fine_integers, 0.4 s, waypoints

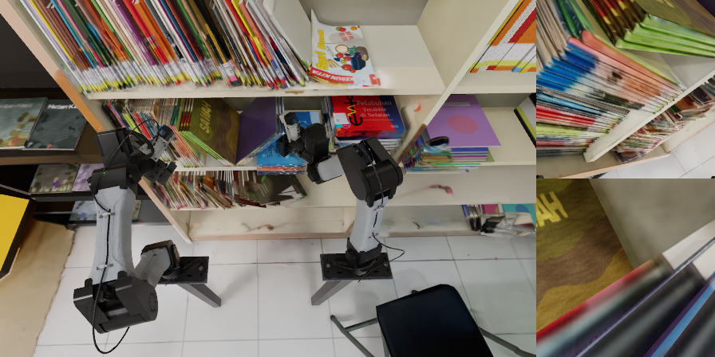R 432 -44 129, 72 68 -13, 68 -73 -2, 0. L 276 297 218, 73 -11 -67, -49 -77 -41, 92. Camera -199 -5 896, 50 -1 -87, -2 -100 0
43197,-4397,12903,-19131,-7374,-16581,0,27615,29692,21767,-25407,9712,-11773,9220

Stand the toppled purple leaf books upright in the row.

43719,1215,16097,-17573,-8330,-15202,0,27489,27751,19093,-21707,14177,-13248,9220
